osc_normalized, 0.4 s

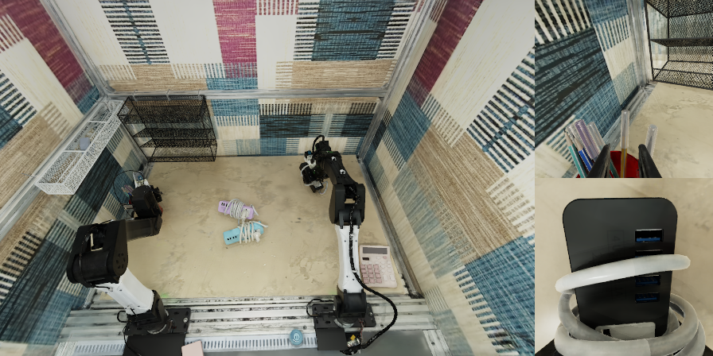R 573 -285 30, 34 12 -93, 32 -95 -1, 71. L 447 444 161, 80 56 -20, 52 -82 -23, 25. Camera -113 -55 890, 63 -1 -78, -3 -100 -1

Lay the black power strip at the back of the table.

[-0.002, 0.002, 0.000, 0.002, -0.005, 0.000, 0.32, 0.001, 0.001, 0.001, -0.001, -0.002, 0.003, 0.49]
